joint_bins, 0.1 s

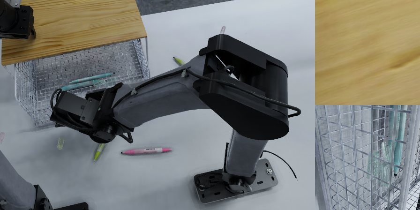R joints 64 97 56 -22 44 -37, 259 44 94, 75 -3 -66, 66 2 75, 3. L joints -2 105 100 -62 6 14, 433 202 199, 38 -11 -92, -30 -96 -1, 27. Camera -124 -4 703, 48 -11 -87, -23 -97 0

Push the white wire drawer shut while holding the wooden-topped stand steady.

121 132 132 133 124 120 8 128 128 128 128 128 128 76
